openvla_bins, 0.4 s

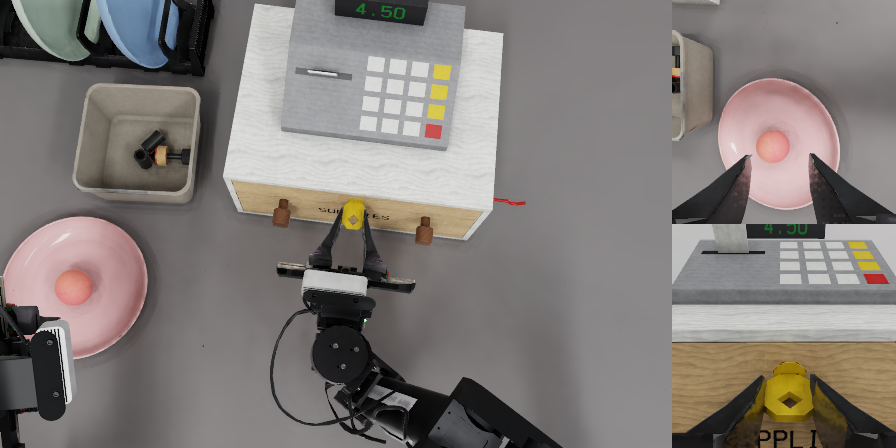R 22 -6 824, 12 -95 27, 99 12 -1, 27. L -306 122 694, 18 -14 97, 4 99 13, 32. Camera 907, 2 -28 -96

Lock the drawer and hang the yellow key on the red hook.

126 127 129 115 224 101 1 128 128 128 128 128 128 95
